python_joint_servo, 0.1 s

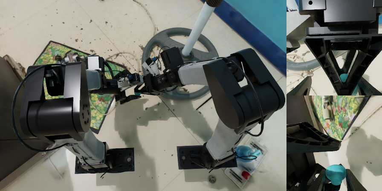R joints 20 113 47 -6 -53 22, 263 53 176, -10 81 -58, 6 -58 -81, 35. L joints 3 108 39 -14 55 84, 274 63 176, 12 -81 -57, -99 -12 -3, 77. Camera 52 53 846, 27 -2 -96, -4 -100 1
right.servo_j([0.347, 1.974, 0.814, -0.111, -0.917, 0.383])
right.gripper.move(0.035)
left.servo_j([0.054, 1.888, 0.686, -0.250, 0.955, 1.466])
left.gripper.move(0.077)

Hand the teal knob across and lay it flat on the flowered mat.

right.servo_j([0.349, 1.979, 0.818, -0.110, -0.921, 0.384])
right.gripper.move(0.029)
left.servo_j([0.067, 1.915, 0.648, -0.247, 0.950, 1.473])
left.gripper.move(0.078)
